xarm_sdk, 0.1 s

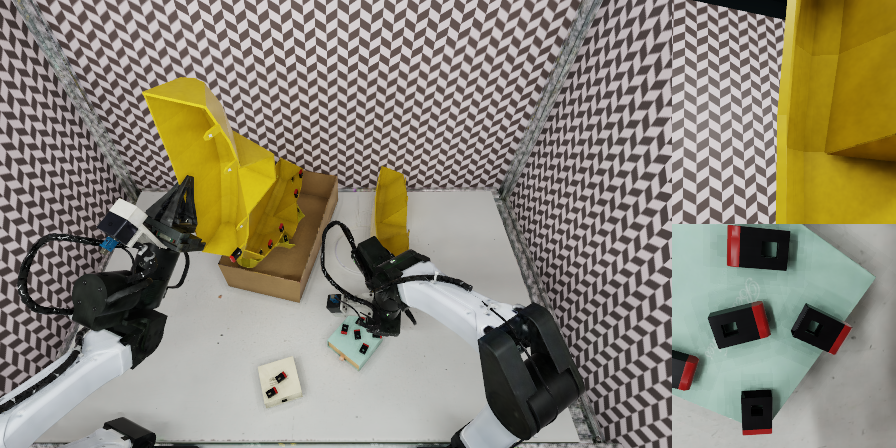R 260 -147 86, 12 7 -99, 99 -13 11, 27. L 297 165 469, 66 -39 65, -44 -89 -8, 3. Camera -117 -60 870, 64 1 -77, 0 -100 0
right.set_servo_cartesian([260.4, -146.7, 86.3, 173.8, -4.8, 83.2])
right.set_gripper_position(246)
left.set_servo_cartesian([297.5, 165.3, 468.5, -7.5, -49.3, 159.3])
left.set_gripper_position(26)

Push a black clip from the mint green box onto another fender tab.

right.set_servo_cartesian([255.2, -150.6, 66.3, 176.7, -2.3, 82.0])
right.set_gripper_position(248)
left.set_gripper_position(0)
